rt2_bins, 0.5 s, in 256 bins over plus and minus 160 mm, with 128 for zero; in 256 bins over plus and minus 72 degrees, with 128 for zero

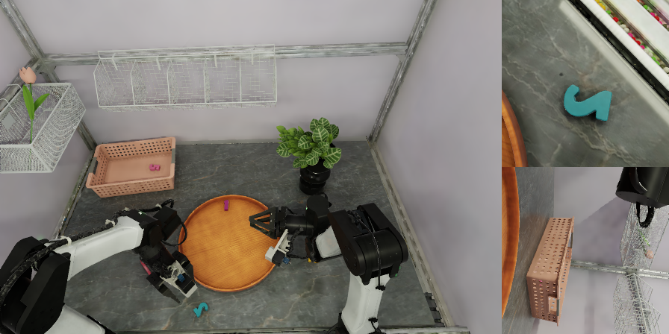R 302 -74 130, 14 99 -5, -10 6 99, 34. L 139 117 68, -40 -44 -81, -74 67 0, 54. Camera -121 -68 876, 64 0 -76, -2 -100 -2

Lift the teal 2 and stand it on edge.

0 128 127 128 128 128 128 159 128 128 128 128 128 128 111
